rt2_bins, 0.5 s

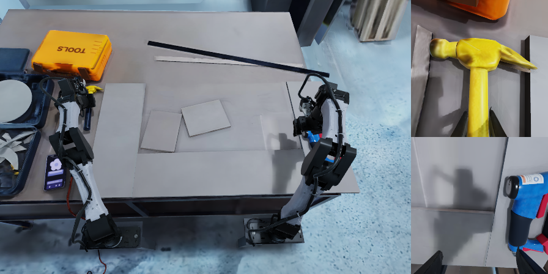R 365 -458 138, 2 -1 -100, 8 -100 2, 77. L 635 521 21, 64 5 -76, 13 -99 4, 21. Camera -88 -24 985, 46 -3 -89, -3 -100 1

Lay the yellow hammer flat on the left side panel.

0 130 143 128 127 124 131 38 133 130 173 133 111 125 255
